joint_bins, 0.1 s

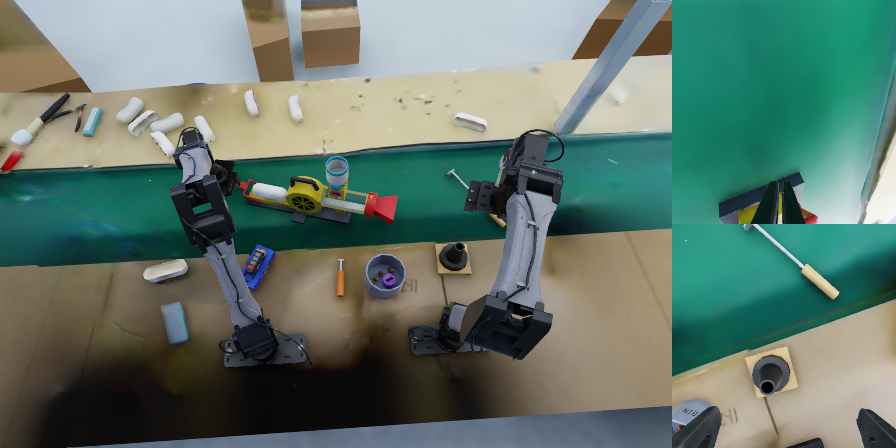R joints -22 70 79 -77 0 -2, 236 -321 233, 34 -13 -93, -35 -94 1, 92. L joints 19 136 111 -53 23 -55, 497 330 16, 29 -31 -91, 89 -26 38, 3. Camera -193 49 982, 48 -1 -88, -6 -100 -2

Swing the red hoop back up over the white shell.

128 128 128 128 128 128 254 124 120 121 133 120 122 8
